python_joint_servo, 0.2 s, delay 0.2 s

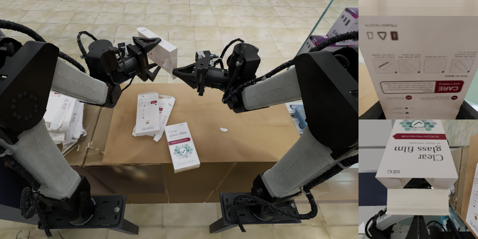R joints 13 94 37 56 -63 90, 332 -14 207, 25 97 -1, -3 0 -100, 0. L joints -12 102 43 61 37 -93, 427 44 205, 65 -76 2, 1 4 100, 81. Camera -85 -5 555, 58 -3 -82, -2 -100 2
right.servo_j([0.222, 1.645, 0.648, 0.974, -1.100, 1.573])
right.gripper.move(0.000)
left.servo_j([-0.209, 1.778, 0.749, 1.057, 0.653, -1.621])
left.gripper.move(0.081)

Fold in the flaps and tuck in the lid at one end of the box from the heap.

right.servo_j([0.215, 1.655, 0.650, 0.977, -1.098, 1.578])
left.servo_j([-0.216, 1.779, 0.745, 1.062, 0.646, -1.620])
left.gripper.move(0.079)
